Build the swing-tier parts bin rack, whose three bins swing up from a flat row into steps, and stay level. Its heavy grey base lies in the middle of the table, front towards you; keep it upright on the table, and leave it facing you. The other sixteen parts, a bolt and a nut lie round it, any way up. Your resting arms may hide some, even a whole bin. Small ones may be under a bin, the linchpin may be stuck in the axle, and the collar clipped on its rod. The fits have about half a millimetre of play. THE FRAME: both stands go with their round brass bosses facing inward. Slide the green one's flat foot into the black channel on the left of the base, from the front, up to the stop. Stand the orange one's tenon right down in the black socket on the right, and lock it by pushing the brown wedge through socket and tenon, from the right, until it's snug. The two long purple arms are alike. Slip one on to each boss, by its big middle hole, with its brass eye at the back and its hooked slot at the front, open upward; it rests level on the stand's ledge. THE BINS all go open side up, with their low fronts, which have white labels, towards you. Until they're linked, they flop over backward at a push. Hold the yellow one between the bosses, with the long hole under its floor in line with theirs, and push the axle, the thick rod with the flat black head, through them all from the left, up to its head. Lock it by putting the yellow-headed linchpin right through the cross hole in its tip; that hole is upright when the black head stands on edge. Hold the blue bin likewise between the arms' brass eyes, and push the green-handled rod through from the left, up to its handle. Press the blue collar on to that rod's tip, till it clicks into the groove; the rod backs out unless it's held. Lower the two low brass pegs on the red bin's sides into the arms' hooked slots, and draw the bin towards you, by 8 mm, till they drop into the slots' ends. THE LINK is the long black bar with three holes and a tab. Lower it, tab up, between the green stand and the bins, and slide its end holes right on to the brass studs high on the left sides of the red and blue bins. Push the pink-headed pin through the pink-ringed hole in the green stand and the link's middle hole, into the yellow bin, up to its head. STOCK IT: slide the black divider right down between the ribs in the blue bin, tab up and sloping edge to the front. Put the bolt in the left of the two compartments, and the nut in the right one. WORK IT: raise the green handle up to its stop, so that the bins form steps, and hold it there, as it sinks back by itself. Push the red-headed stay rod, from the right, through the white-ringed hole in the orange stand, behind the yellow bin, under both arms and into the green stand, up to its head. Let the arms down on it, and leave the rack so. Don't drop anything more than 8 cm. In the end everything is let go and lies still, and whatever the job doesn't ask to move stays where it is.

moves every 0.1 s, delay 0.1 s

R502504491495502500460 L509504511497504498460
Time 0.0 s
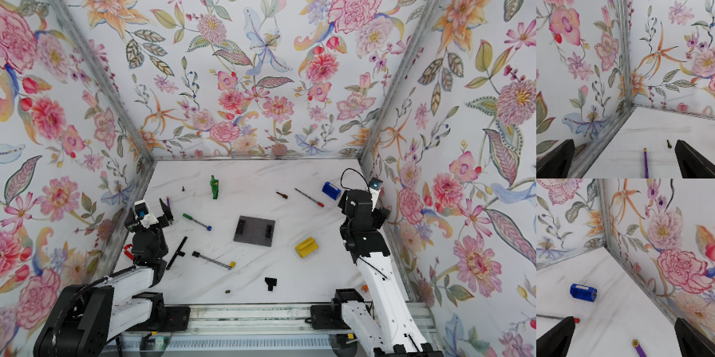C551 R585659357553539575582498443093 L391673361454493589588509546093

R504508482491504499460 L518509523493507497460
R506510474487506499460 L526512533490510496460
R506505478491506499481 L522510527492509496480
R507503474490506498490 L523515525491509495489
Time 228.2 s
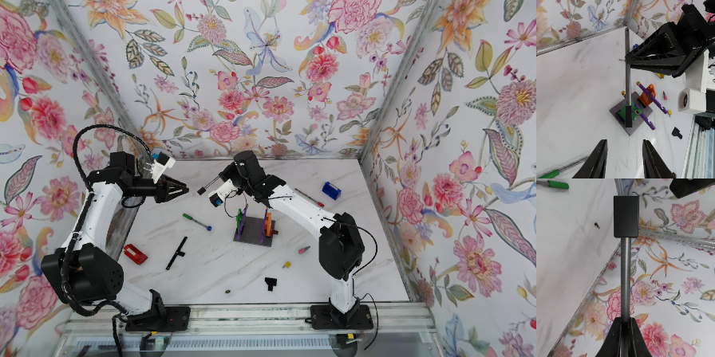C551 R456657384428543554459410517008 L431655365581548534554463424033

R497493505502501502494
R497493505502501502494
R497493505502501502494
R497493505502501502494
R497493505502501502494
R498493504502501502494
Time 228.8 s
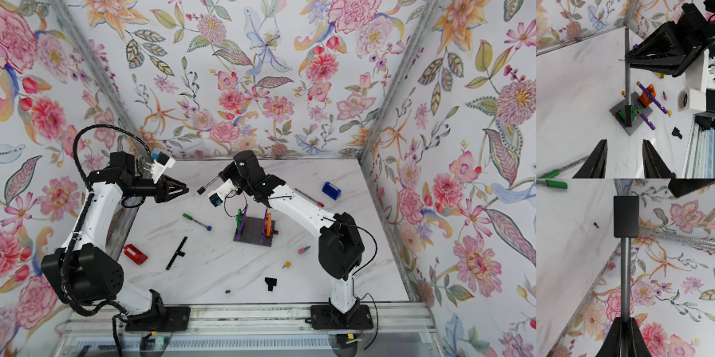C551 R456656384428543554459410516008 L431655365581548534554463424033

R499494503
R499496502
R500497501
R500497501
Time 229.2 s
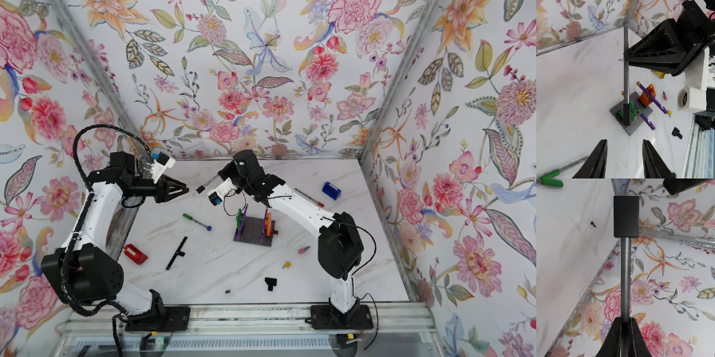C551 R456655384428542555460410516008 L431655365581548534554463424033

R500498501
R500498501
R500498501 L506502501
R500498501 L512504502
R500498501 L516506503
R500498501 L517504504
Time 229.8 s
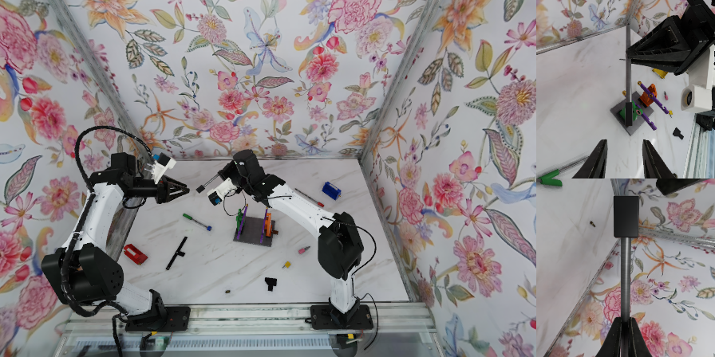C551 R456655385428541555460410516008 L432657366581548534554463424033

L517503507
L515503508
L514503508
L510500506
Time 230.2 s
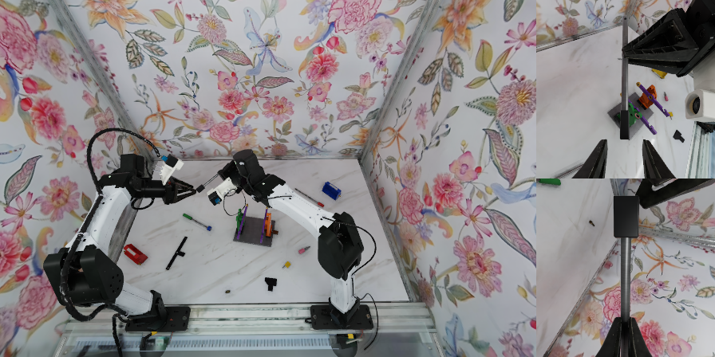C551 R456655385428541556461409515008 L437659367581548533554463424033

L508499505
L509499504
L510501504
L511501504
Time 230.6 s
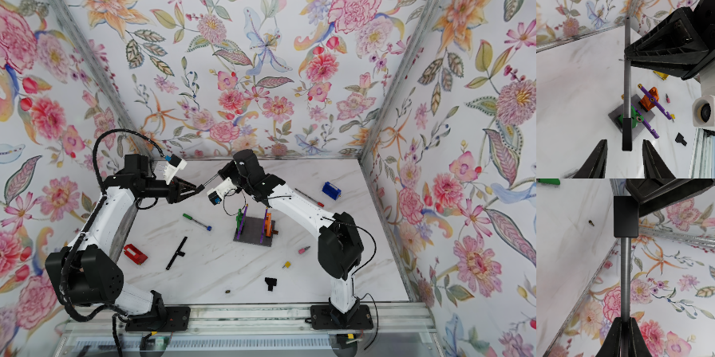C551 R456655385428541556461409515008 L438661368581548534554463425033

L510500504
L508499503
L506498502
L504497501
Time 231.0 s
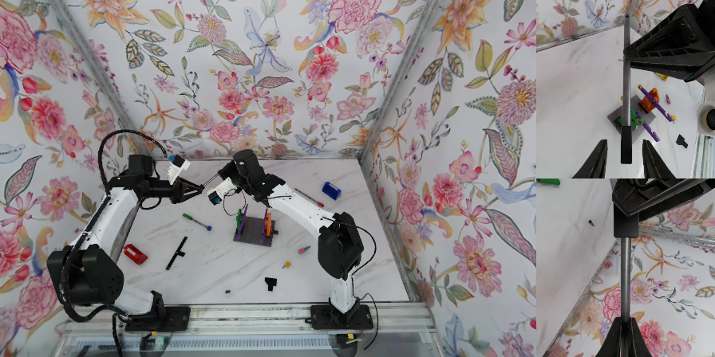C551 R456655385428541556461409515008 L440661369581548534554463425033

L504497501
L504497500
L504497500
L504497500
L504497500
L504497500
L504497500
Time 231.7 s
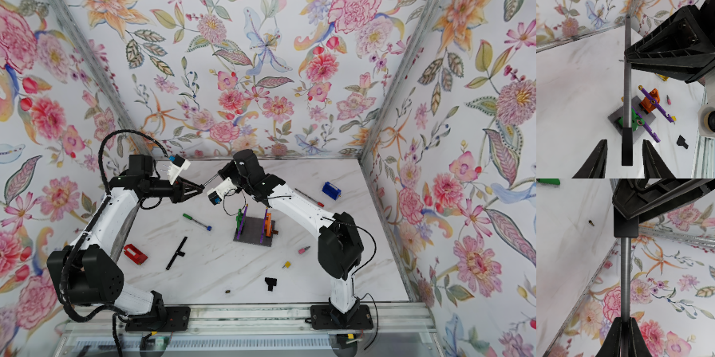C551 R456655385428541556461409515008 L440661369581548534554463425033

L502498500
hold
hold
hold
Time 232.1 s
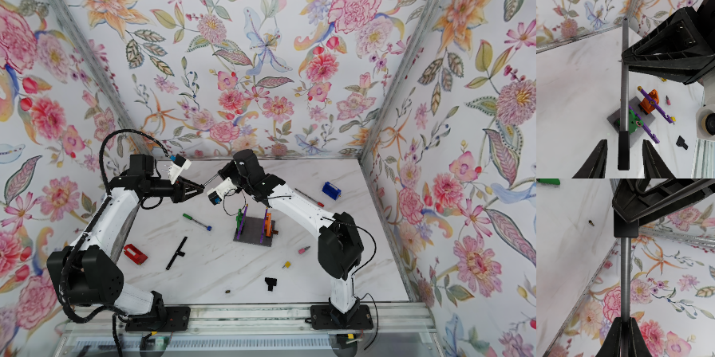C551 R456655385428541556461409515008 L441661369581548534554463424033

L500499500500499500466
L500499500500500500466
L500499500501500500486
L501499500500500499492
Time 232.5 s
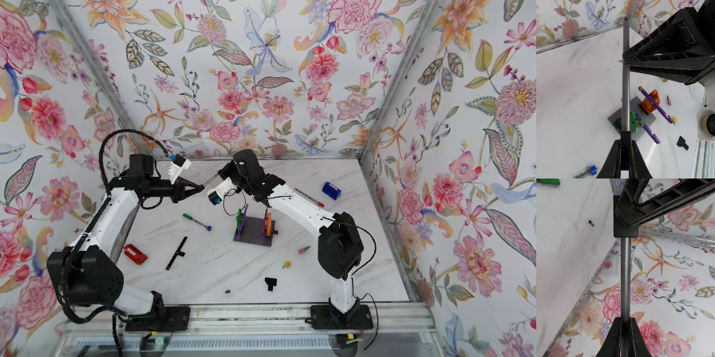C551 R456655385428541556461409515008 L441661369580548535555463425008

L501499500500500499492
L501499500500500499492
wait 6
R500500500500500500522
R500500500500500500522
R500500500500500500517
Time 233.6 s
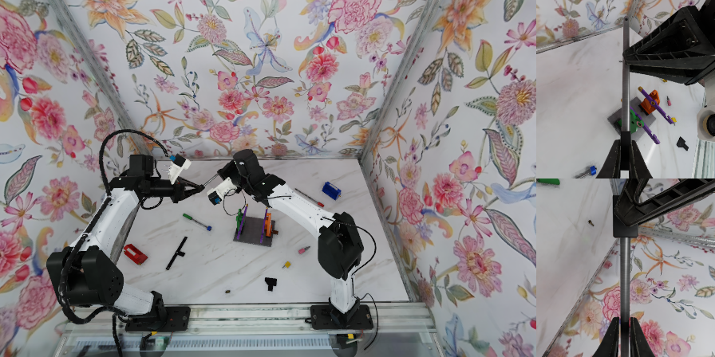C551 R456655385428541556461409515011 L441661369580548535555463425009

R500502499
R501504499
R501504499
R501504499
R501504499
R505502497 L494511505503505506492
R509500496 L487522510506508511492
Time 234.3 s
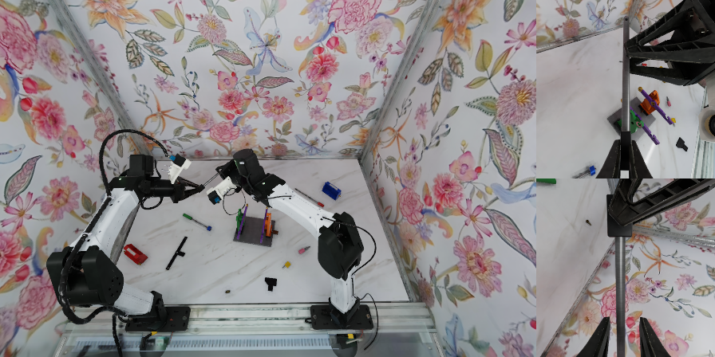C551 R455654385427539556462409514028 L441661369580548535555463425009

R515497492 L482532514507513515492
R521494487 L479539515507515518492
R528487481498501500500 L476543511506516519492
R535483479497503501500 L476543506506518518492
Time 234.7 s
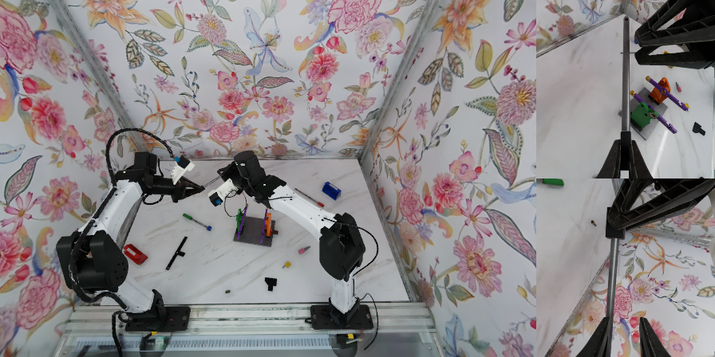C551 R457655383428541556461409516028 L439668373579555529548475416009

R541497489491509501500 L476539502507520516492
R544515499485513501500 L477537501507521515492
R544531507480517500500 L477537497505522514492
R544538509478519500500 L478537494504524512492
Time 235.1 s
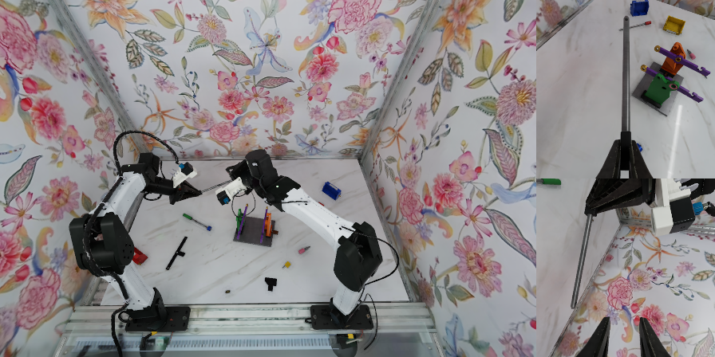C551 R467650381430541559466409523028 L433679376575564520534490407009

R544536507478521501500 L478536491502525510492
R545532505480522502500 L478536488501525508492
R546530503481522503500 L479534485501526506492
R547528502481523503500 L480532483500526505492
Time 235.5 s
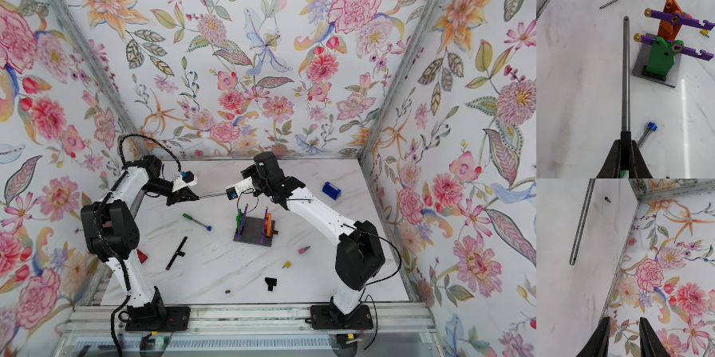C551 R478660386442551563474415546028 L428689377571570508512499401009

R547526501482523503500 L490536481499525503492
R547526500482523503500 L499542478498524501492
R536521496487517502500 L502533479496517500492
R537521495487517502500 L501523481494511500492
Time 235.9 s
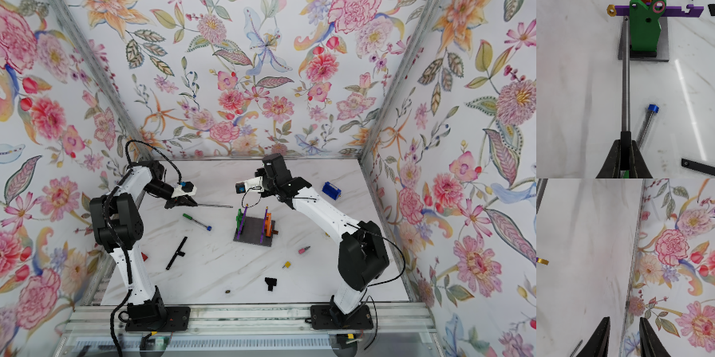C551 R489667389453558566488421561028 L425697376569572498492505400009

R539522493486519503500 L500513485493506500492
R545524493485522503500 L500509487493503500492
R549525493485524503500 L500509487491502500492
R549526491485525503500 L500509487491502501492
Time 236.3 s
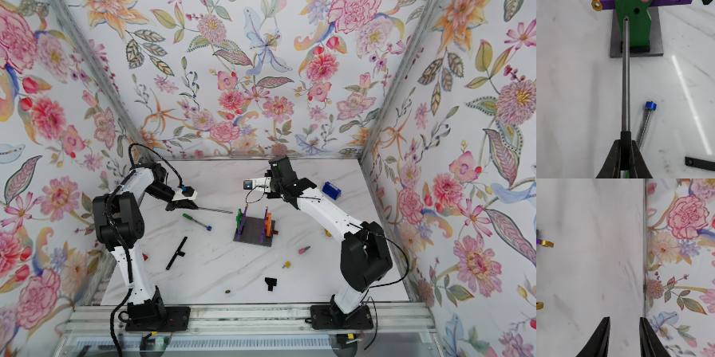C551 R500673390464565567505430571028 L425701374569572494484508402009

R548526489485525503500 L500509487491501501492
R548525486485526503500 L500509487491501500492
R548524485486526503500 L499508487491501500492
R549524483487526503500 L499508487491501500492
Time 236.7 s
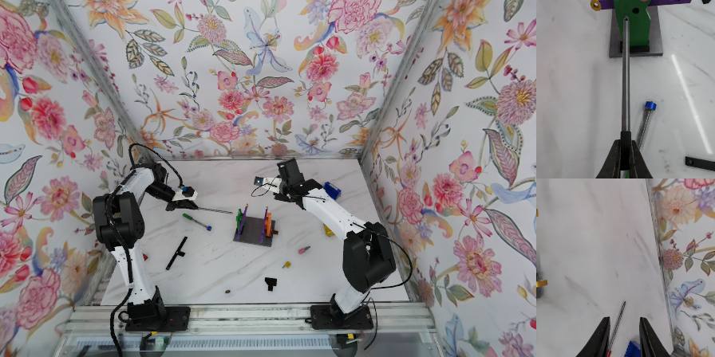C551 R512680390477572565525440575028 L425701374569572494483508402009

R549524481487526503500 L499508487491501500492
R548524480487527503500 L499508487490501500492
R547523479488527503500 L499508487490500500492
R547522477488527502500 L499508487490500500492
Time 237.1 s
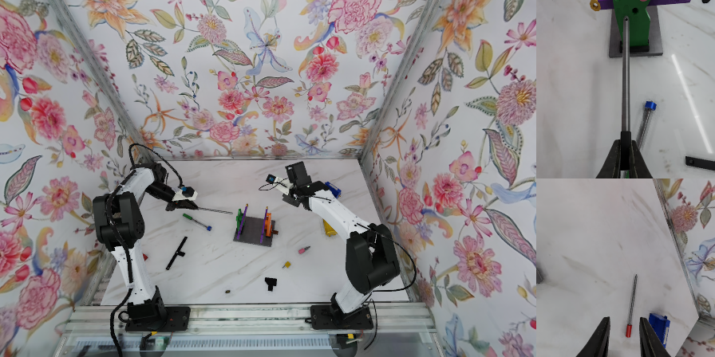C551 R524686388488577563544448573028 L425701374569572494483508402009

R547522474489527502500 L499508487490500500492
R547521473489527502500 L499508488490500500492
R546520471490528501500 L499508487490500500492
R545519470490528501500 L499508487490500500492
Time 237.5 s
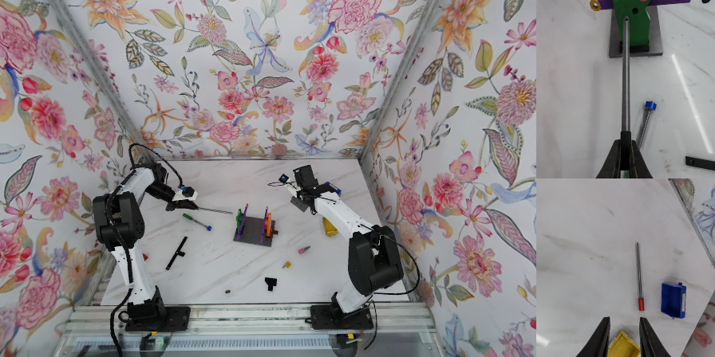C551 R538692384502582557566456561028 L425701374569572494483509402009

R545519469491528501500 L499508487490500500492
R545519467491528500500 L499508487490500500492
R545518465491528500500 L499508487490500500492
R543517464491528499500 L499508488491500500492
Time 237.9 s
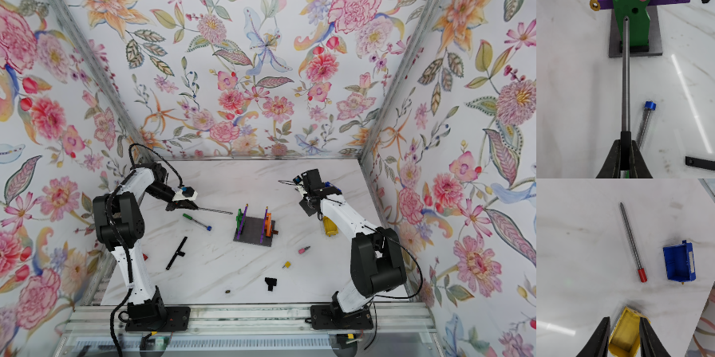C551 R549697379515586549581461543028 L425701374569572494483508402009

R542516462492528499500 L499506490492500500492
R540515461492528498500 L500503493495500500492
R537514462493526498500 L500501495496500500492
R531511466494521498500 L500501496
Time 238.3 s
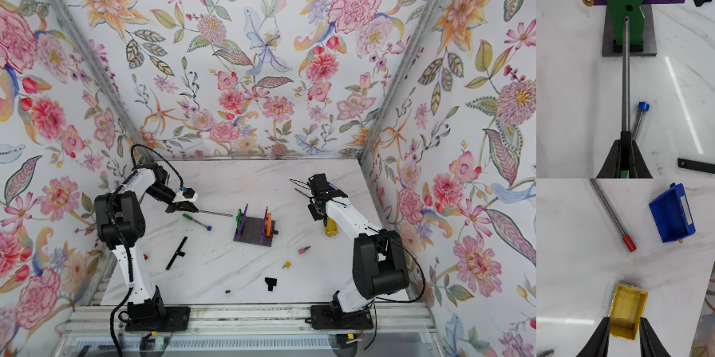C551 R560701372525588540591464522028 L425703372569572490483503402009

R525512470494516498500 L499501496
R520513473495513498500 L499500496
R517514476495510497500 L499500497
R515513477495508497500 L500501497
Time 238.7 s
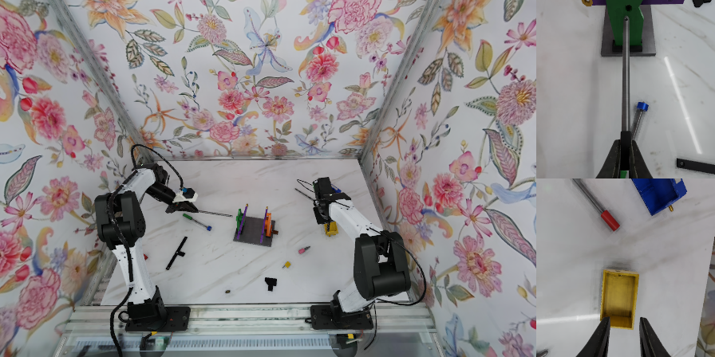C551 R566704367531589534593464508028 L425703372569572489483502402009

R514510481496507497500 L500501497
R514509483496507498500 L500501497
R513510484496506498500 L499501497
R513511483496506497500 L499501497
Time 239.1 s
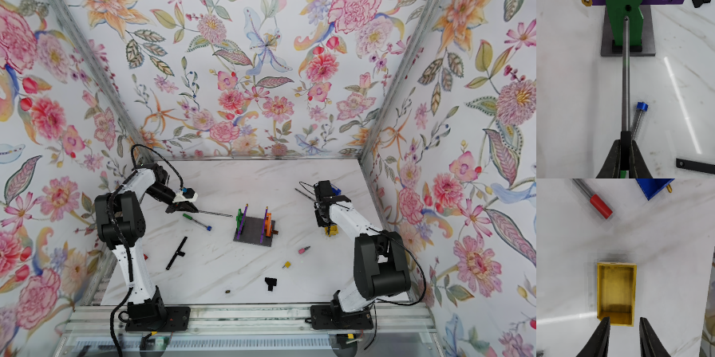C551 R568707365533589531593464503028 L425703372569572489483502402009

R512511483495505497500 L499501497
R511509484495504497500 L500500497
R510507486495503497500 L500500497
R509507485495502497500 L500501498
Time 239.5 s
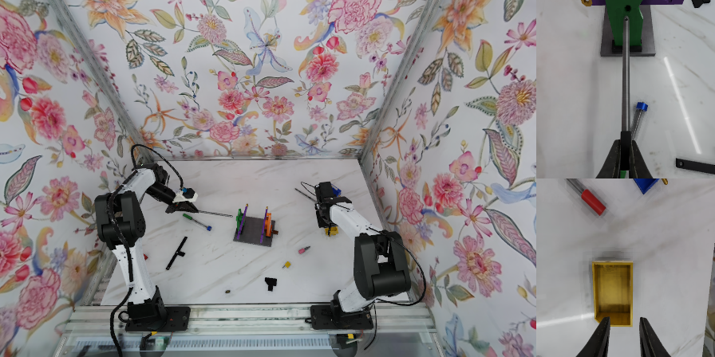C551 R569708364534589531593464499028 L425703372569572489483502402009

R508507485495501497500 L500501498
R508508485495501498500
R508507485495501498500
R508506486495501498500
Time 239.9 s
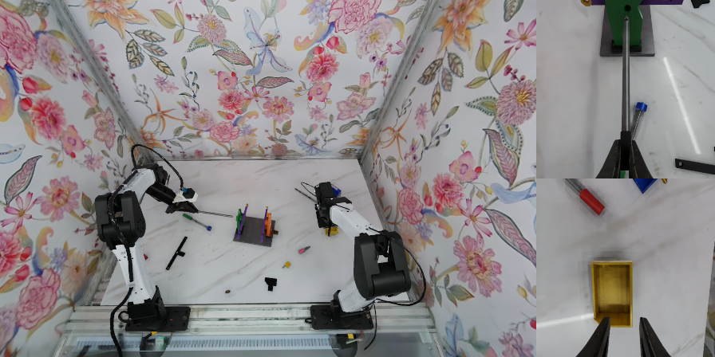C551 R569708364534589531593464499028 L425703372569572489483501402009

R508506486495501498500
R508506486495501498500
R507506486495501498500
R507506485494501498500
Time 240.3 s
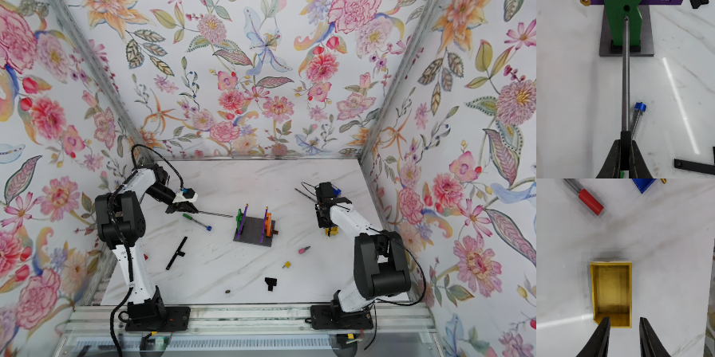C551 R569708364534589531593464498028 L425703371569572488483500402009

R507506485494501498500
R507506485494501498500
R507506485494501498500
R507506485494501498500
R506506486495501498500
R505504489496500498500
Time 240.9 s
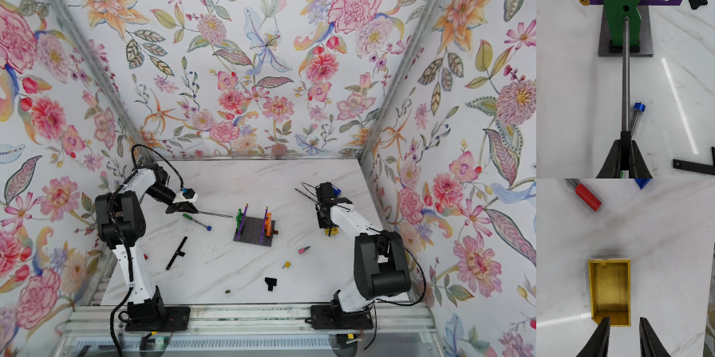C551 R570709362535589529593464498028 L425703371569571488483500402009

R503501493
R502499497
R502499497
R502499497
R502499497
R502498497
R502498498
R502498498
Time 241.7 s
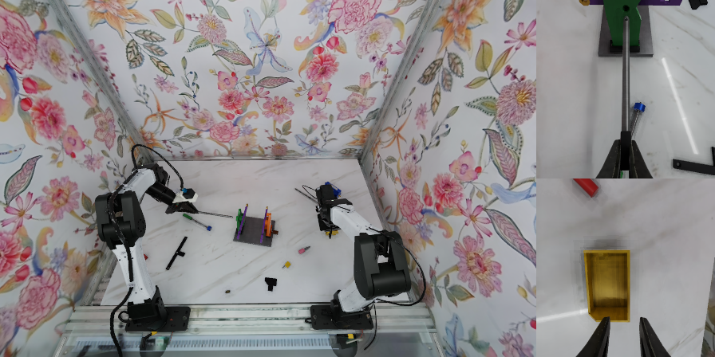C551 R571710361536590526593463499028 L425703371569571488483500402009

R501498499
R501498499
R504504501
R507510503
R508513505500498499500
R506514506
R504513507
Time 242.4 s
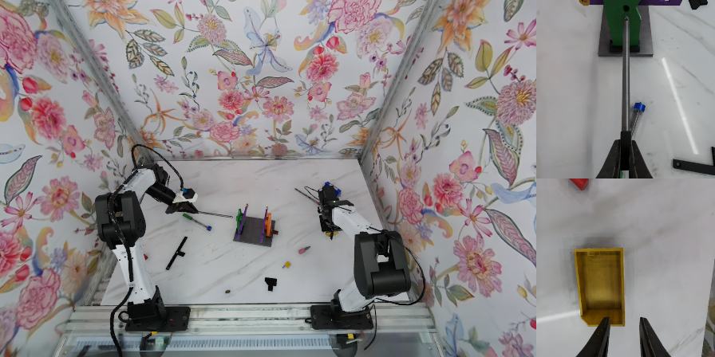C551 R573712360537589526593462498028 L425703371569571488483500402009

R502511507
R502510507
R502511506
R502512506
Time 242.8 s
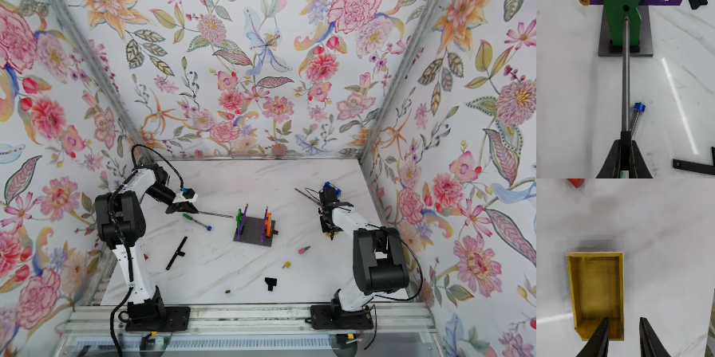C551 R574715361537589526592462499028 L425703371569571488483500402009

R502510505
R500507505
R499504504
R498504503
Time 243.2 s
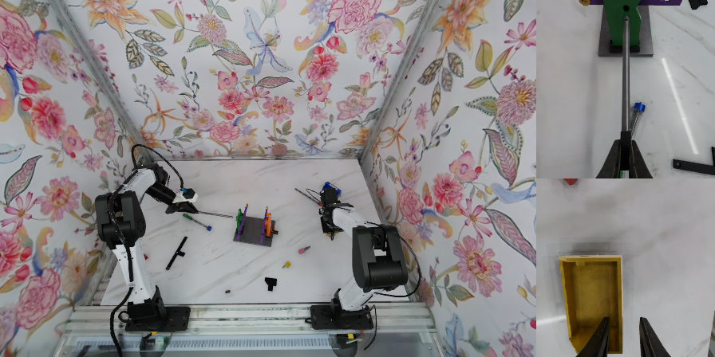C551 R575717362537589526592462499028 L425703371569571488483500402009

R498504502
R498504502
R498504502
R498504501
R498504502
R498504502
R498504502
R498504502
R498504502
R499503501
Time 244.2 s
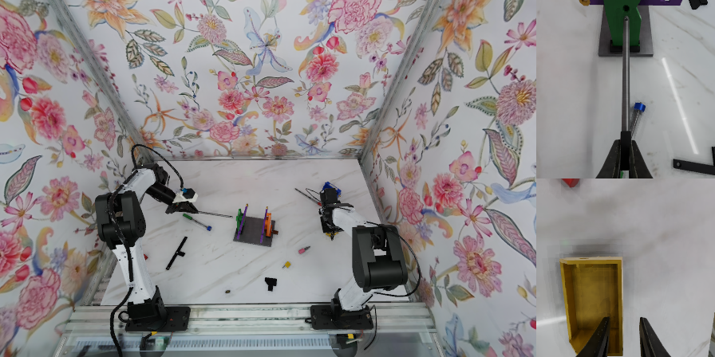C551 R575717362537589527592462499028 L425703371569571488483500402009

R499502501
hold
hold
hold
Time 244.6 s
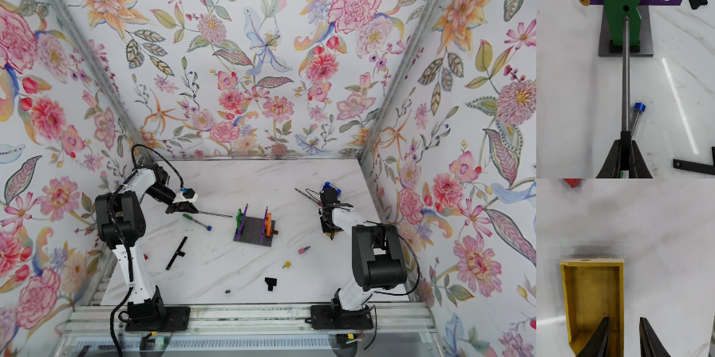C551 R575718363537589527592461500028 L425703371569571488483500402009

hold
hold
hold
hold
hold
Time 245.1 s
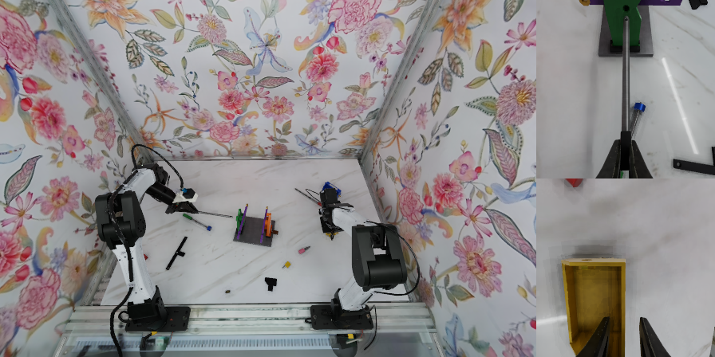C551 R575718363537589527593462500028 L425703371569571488483500402009

hold
R500500500500500500473
R500500500500500500473
R500500500500500500489
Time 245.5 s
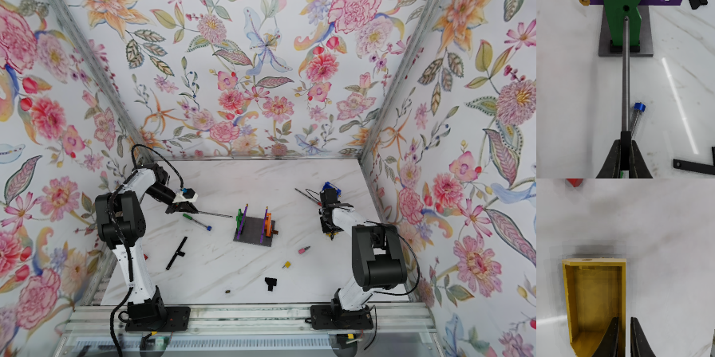C551 R575718363536589527593462500012 L425703371569571488483500402009

hold
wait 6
R494486503499497501499 L501499500
R489473507498494501499 L502499500
R485462510498492502499 L503499500
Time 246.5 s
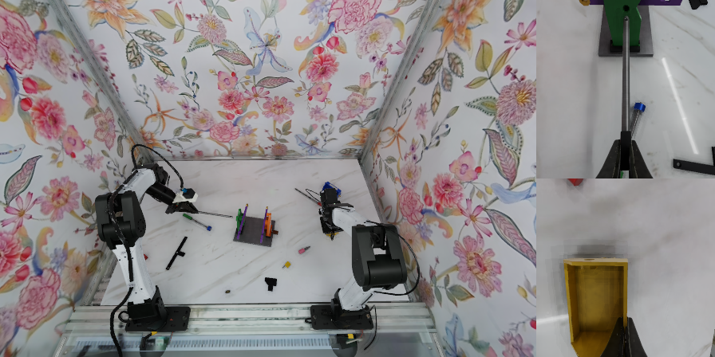C551 R575718363536589526593462501003 L425703371569571488483500402009

R476462516498488503499 L503499500
R466468517496483504499 L503499500
R466478512495483504499 L503499500
R464482511494482504499 L503499500
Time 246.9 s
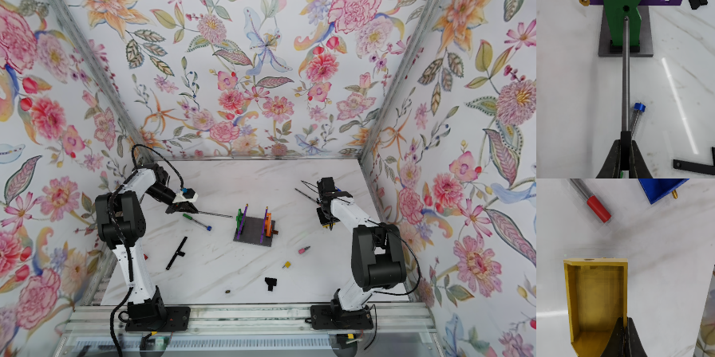C551 R568707369531591529593465512003 L425703371569571488482500402009

R463485509493481504499 L502499500
R465484509494482503499 L502499500
R462481510496481504499
R460480508497481504499
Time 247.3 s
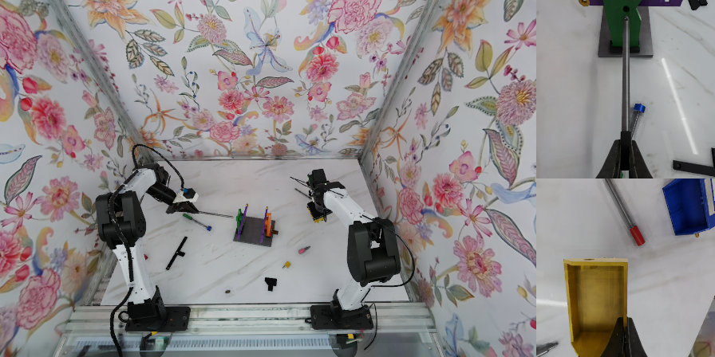C551 R558703373522593529590469530003 L426703371569571487482499402009

R463481507497482504499
R460480506497481504499
R459479505497480505499
R462481503497482504499
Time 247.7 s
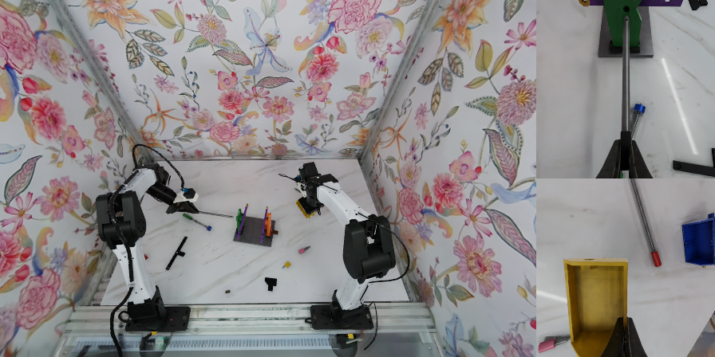C551 R547698377514594531584472546003 L426703371569571487483499402009

R459480500497481505499
R458479498496480504499
R461481497497481504499
R459480495497480504499
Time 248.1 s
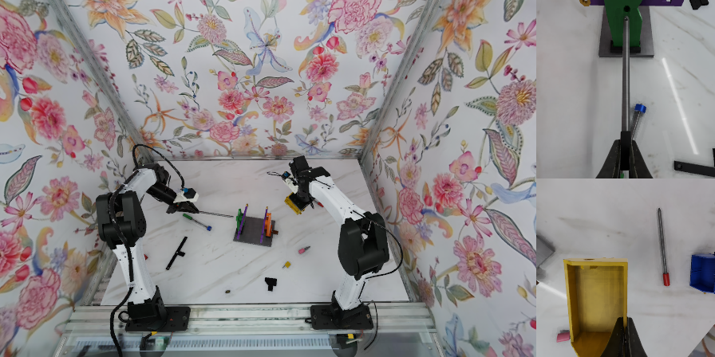C551 R535692379505595531575476561003 L426703371569572488483500402009

R459480492497480505499
R462481493497481504499
R460479491497480505499
R458479488497479505499
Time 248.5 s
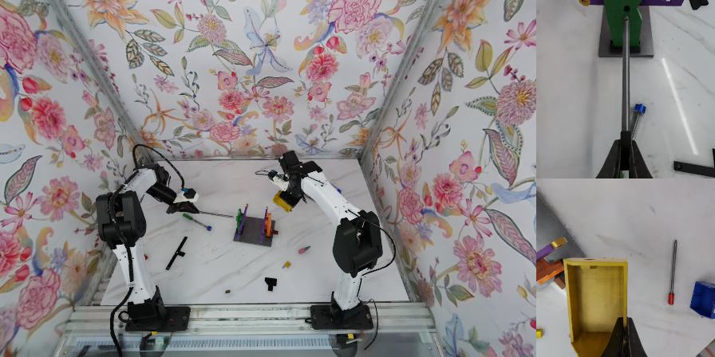C551 R523687379496595530563479574003 L426703371569572487483499402009

R462481487497481505499
R459482484496480505499
R458484482495479504499
R464486484496482503499
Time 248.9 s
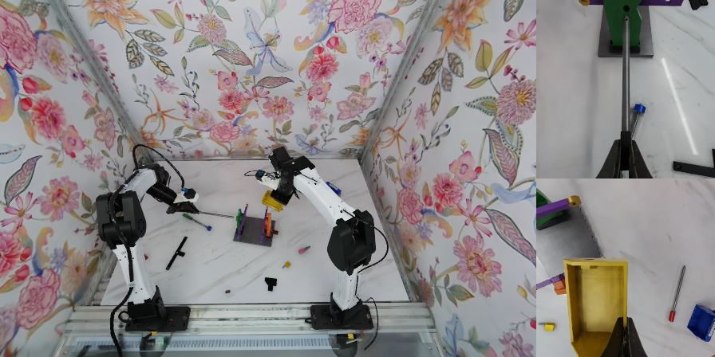C551 R512682377487595527549483585003 L426703371569572487483499402009

R467497481492482501499
R472506480489484500499
R474510482487485499499
R481508484490489499499
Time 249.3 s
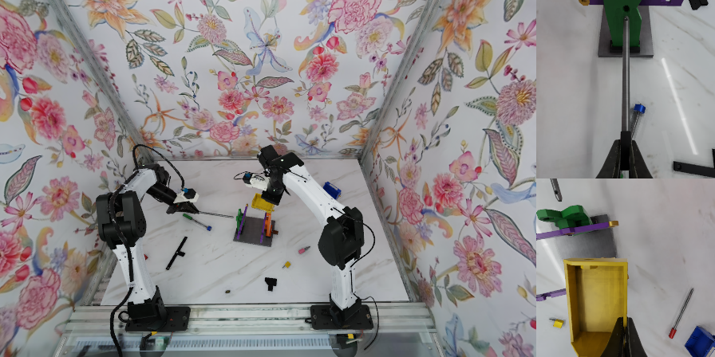C551 R502682374483597519535488593003 L426703371569572487483499402009

R485505484491491499499
R488502484492492500499
R486502485493493500499
R487503486493493500499
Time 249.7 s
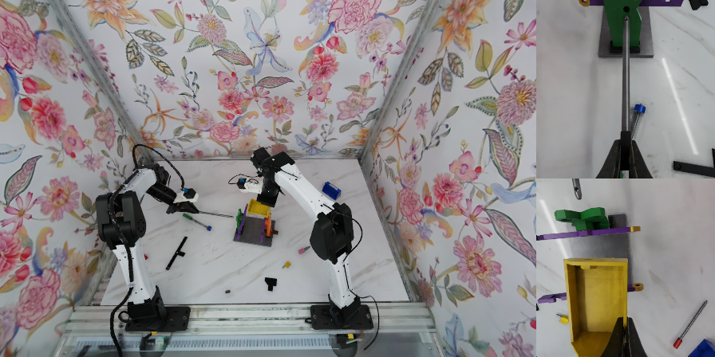C551 R498685372484598510527494596003 L426703371569572488483500402009

R488503486493494500499
R489502487493494500499
R489501487493495500499
R489501487494494500499
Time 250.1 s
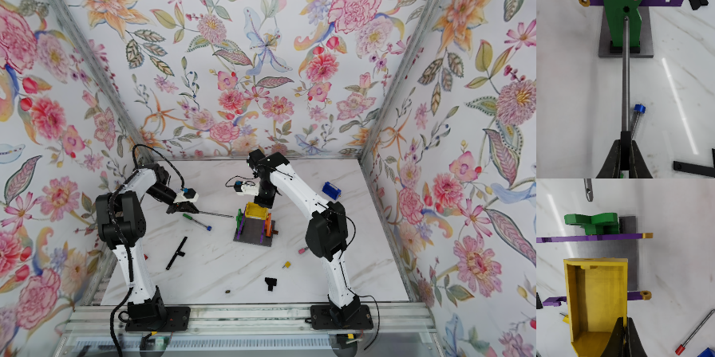C551 R495688370486599505523498597003 L426703371569572488483500402009

R490500487495495501499
R493498488495496501499
R495497490496497501499
R495497492497498501499
